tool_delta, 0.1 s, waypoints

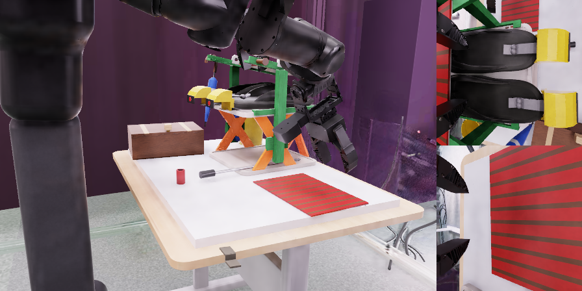R 299 282 913, 40 89 21, -43 -1 90, 74. L 108 63 1138, 20 97 10, -44 0 90, 80. Camera 336, 0 24 97, 100 0 0

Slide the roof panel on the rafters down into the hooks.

R501499502500500500501 L491500504500500500499
